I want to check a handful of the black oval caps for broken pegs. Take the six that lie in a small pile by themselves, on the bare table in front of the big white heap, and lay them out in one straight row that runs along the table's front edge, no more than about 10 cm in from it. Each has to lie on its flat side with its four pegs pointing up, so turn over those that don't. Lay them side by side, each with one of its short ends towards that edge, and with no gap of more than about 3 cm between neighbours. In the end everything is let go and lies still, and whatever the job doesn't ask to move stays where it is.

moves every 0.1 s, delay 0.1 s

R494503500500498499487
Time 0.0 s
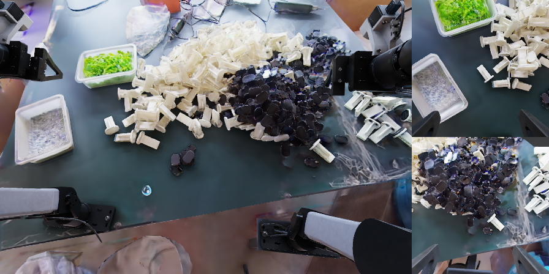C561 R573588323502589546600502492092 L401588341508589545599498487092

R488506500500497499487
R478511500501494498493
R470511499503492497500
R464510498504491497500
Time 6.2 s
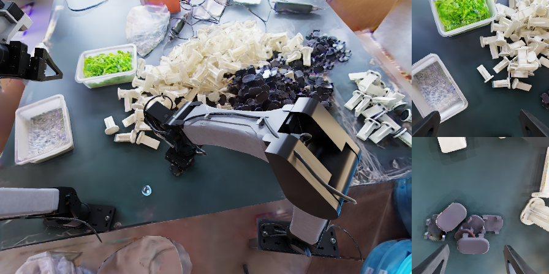C561 R481652315492598521557487581070 L401588341508589545599498487092

R501510495497502499500
R501509496497502499500
R501508496497502499500
R501506496497502500500
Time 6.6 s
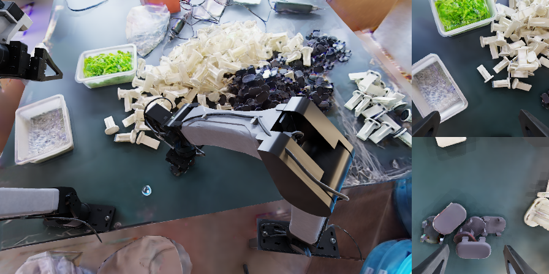C561 R481654315494598519557487581070 L401588341508589545599498487092

R500503496498502501500
R500502497498502501500
R500502496498502501500
R500502496498502501500
R501502496498502501500
R501502497
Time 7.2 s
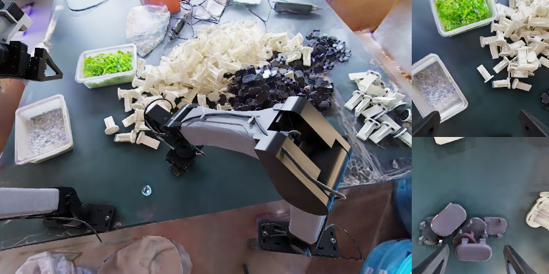C561 R481654315494598519558488581070 L401588341508589545599498487092

R501502497
R501502497
R502502497
R502501498
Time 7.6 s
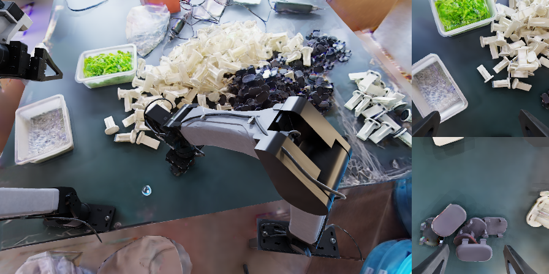C561 R481654314494598519559488580070 L401588341508589545599498487092

R502501498
R502501498
R502501499
hold
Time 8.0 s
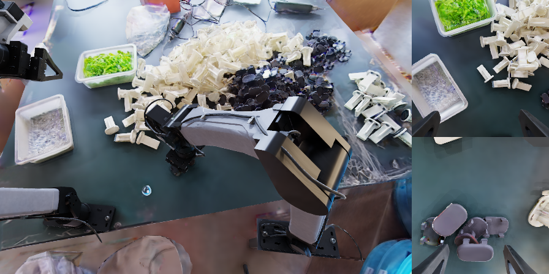C561 R481655314494598518559489580070 L401588341508589545599498487092

hold
hold
R501499500500500500465
R501499500500500500465
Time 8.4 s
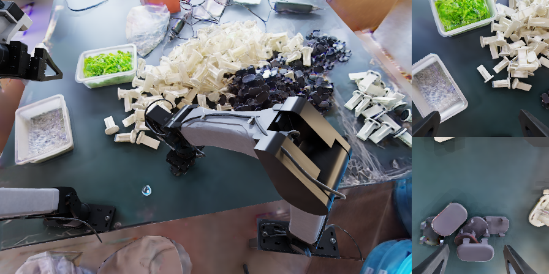C561 R481655314494598518559489580053 L401588341508589545599498487092

R501499500500500500482
R500499500500500500493
R500499500500500500493
R500499500500500500493
R498493501501500502490 L508503498499502495475
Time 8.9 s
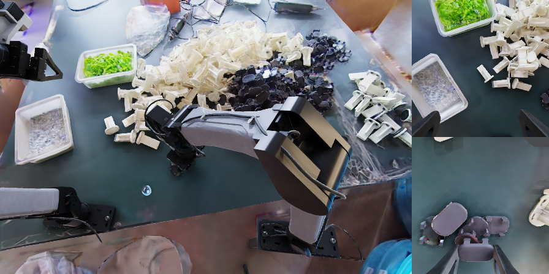C561 R481655314494598518559489580043 L401588341508589545599498487092

R496486503503500504490 L516505497498503490475
R493474505506498510490 L527510494496505483486
R490461507508496516490 L535512492494507478500
R488457509511493522490 L540513491494508474500
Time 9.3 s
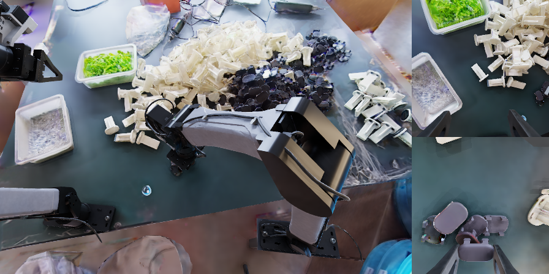C561 R481652313490597520559490580043 L405591340518589541598488484067

R485458510512490526490 L542511490494508473500
R488465512512488527490 L543510490494508472500
R488468515513487527490 L544507491495508471500
R486467515514485528490 L544506491496508471500
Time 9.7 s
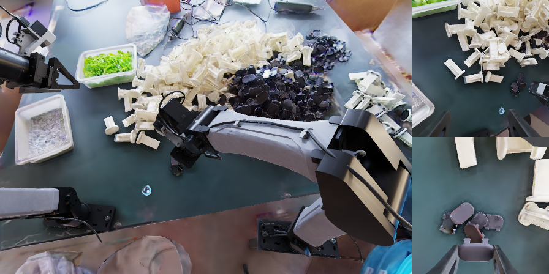C561 R481644313467591526555496584043 L415597337540586531591464480067

R484465515515484530490 L544505490496508471500
R483462515515484531490 L544503490497508471500
R483460514516484531490 L544501490498508470500
R482458514517484531490 L544499490498508470500
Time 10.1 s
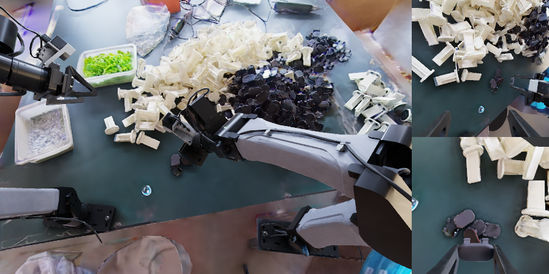C561 R481640315445579527546502589043 L425604335561576521579442480067

R483456512518484532490 L544497490498508470500
R485455512518484532490 L543496490498508469500
R486453511519484532490 L542496490498508469500
R487450511520484533490 L541495491498507469500
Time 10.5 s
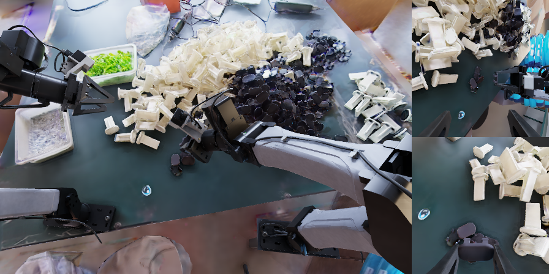C561 R480635317425560526536505593043 L436609332579560512561423480067

R488449509521484533490 L541494492498507469500
R490448508521484533490 L540492493498507468500
R491450507521484532490 L539490495498507468500
R493455506520484531490 L538488494497508468500
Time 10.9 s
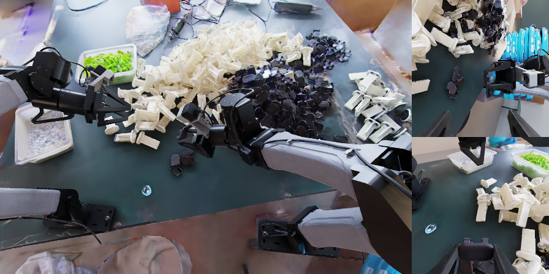C561 R479628319410538523526502597043 L447614330590542505543411483067

R496459504518485530490 L537486493496508469500
R498465504515487526490 L538483490498509469500
R500470504514489523490 L540480488500510469500
R500474502512492517490 L543482487502510474500
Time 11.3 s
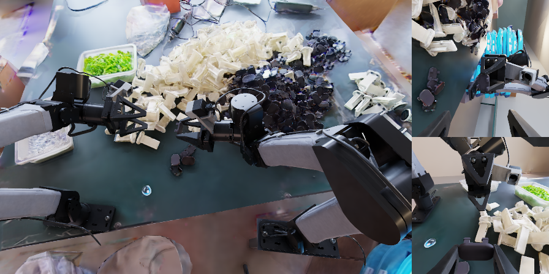C561 R477622322402511514514497599043 L457618328598519500519402491067

R501478500510495511490 L546490483501510478500
R502480499508497508490 L540493479500510482500
R502485500506498505490 L530489479502508485500
R503489501505499504490 L520483484505505488500
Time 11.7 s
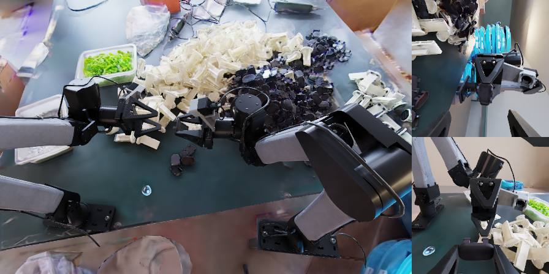C561 R477619321401503510510493599043 L467621326599508492507400495067

R503492502504500503490 L510480492506501490500
R502494503503500502490 L503480499507499493500
R501497502 L500487501505499496500
L499494501503499498500
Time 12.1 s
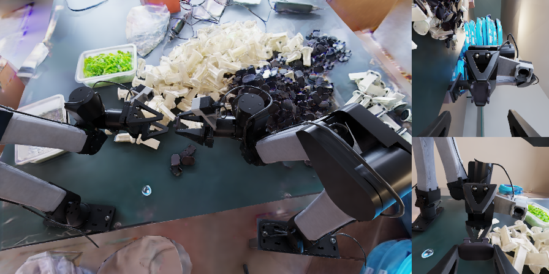C561 R477617321400501510510490599043 L469617323599500489499400491067

L507497501
L514498500501498499500
R500501502 L513499502
R500501502 L514499503
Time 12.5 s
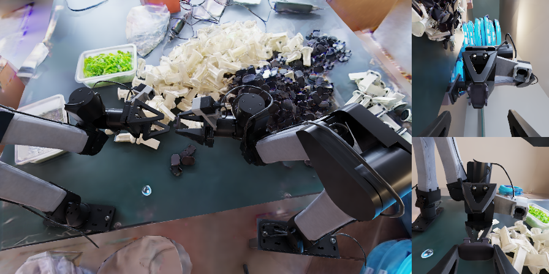C561 R478617321400500510510490599043 L471616322599500489499400491067

L513499505
L514498504
L514497504
L512495506
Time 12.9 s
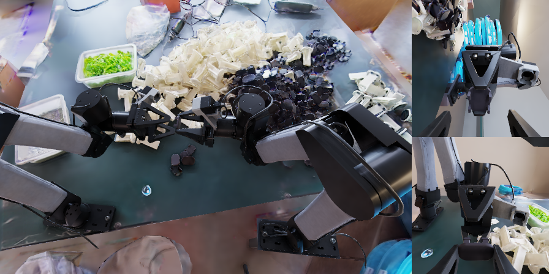C561 R478617322400501510510490599043 L475617321599500490499400492067

L512495507
L509495507
L509495506502500499500
L509495505
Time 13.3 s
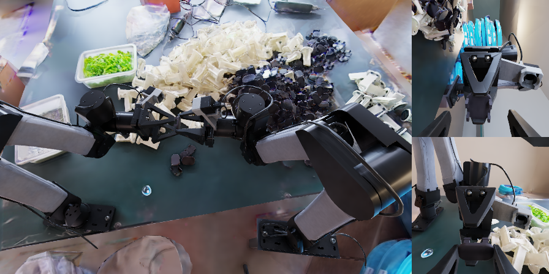C561 R478617322400501510510490599043 L477617321600500490499400492067

L509495505
L507495505
L505495506
L504495506
